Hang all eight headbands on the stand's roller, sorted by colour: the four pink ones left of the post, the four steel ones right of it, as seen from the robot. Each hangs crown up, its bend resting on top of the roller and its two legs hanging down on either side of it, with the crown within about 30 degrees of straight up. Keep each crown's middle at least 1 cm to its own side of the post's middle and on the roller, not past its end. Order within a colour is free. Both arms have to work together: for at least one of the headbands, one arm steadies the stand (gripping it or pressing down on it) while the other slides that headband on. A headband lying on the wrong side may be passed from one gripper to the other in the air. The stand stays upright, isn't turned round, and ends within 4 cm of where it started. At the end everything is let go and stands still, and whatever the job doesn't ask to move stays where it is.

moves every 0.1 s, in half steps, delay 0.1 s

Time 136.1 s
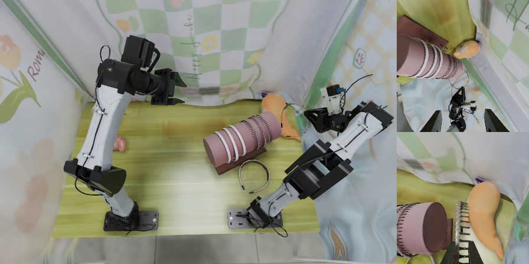C563 R594683359452556567587527540016 L488653359565572526512457590047

R470604535483500532490
R458608530479500537490
R453572512484502528490
R447540497489502519490
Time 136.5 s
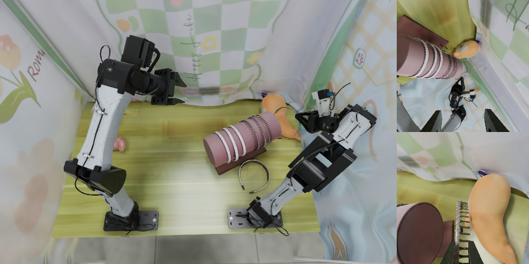C563 R590698365444554563583540539016 L488653359565572526512457590047

R446508486495502512490
R445482481498502506490
R458444485
R468422491
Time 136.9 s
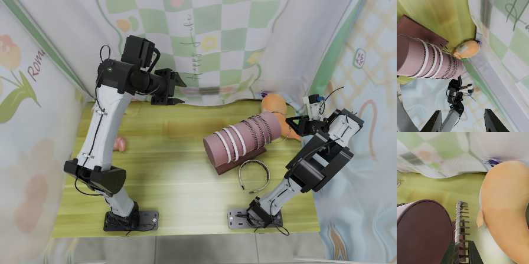C563 R583702363440553560580548536016 L488653359565572526512457590047

R480412493
R487400500507500495490
R490408502508500494490
R489424501509500492490
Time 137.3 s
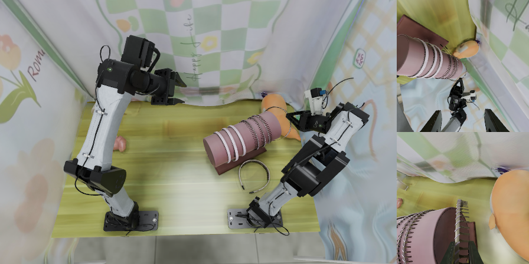C563 R581691362440553560579550535016 L488653359565572526512457590047

R490448499507500495490
R491464498505500497490
R491472498505500497490
R491476498507500495490
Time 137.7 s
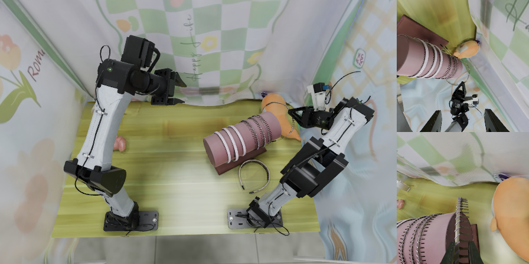C563 R581686363440553560579549535016 L488653359565572526512457590047

R491476498507500495490
R491476498505500497490
R491478498
R494486500
